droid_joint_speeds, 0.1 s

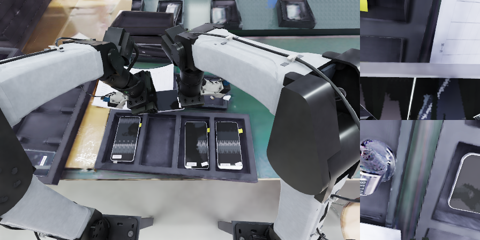R joints 33 119 99 -62 2 112, 366 1 93, 14 4 -99, -97 -18 -14, 7. L joints -8 102 73 -45 21 -110, 368 115 98, 20 -39 -90, 97 18 14, 76. Camera 50 2 551, 48 4 -88, 4 -100 -3

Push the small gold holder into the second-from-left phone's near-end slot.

[0.00, 0.03, 0.04, -0.02, -0.08, 0.02, 1.00, -0.01, -0.04, -0.07, 0.03, 0.00, -0.01, 0.35]
